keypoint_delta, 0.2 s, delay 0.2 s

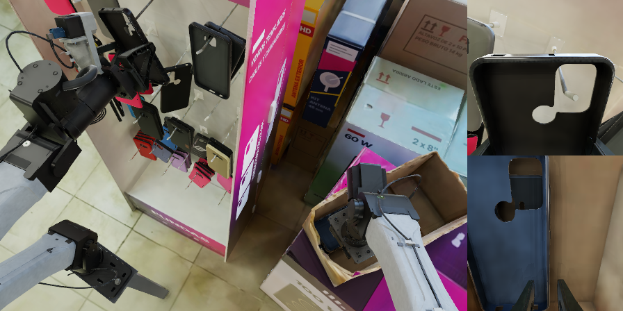R 247 766 163, 10 99 2, 44 -2 -90, 23. L -174 469 438, 48 3 88, 82 -37 -44, 75. Camera 809, 0 90 44, 100 0 0

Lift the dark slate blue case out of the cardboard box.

R500514503500502484496499492 L511511519489504505512493493
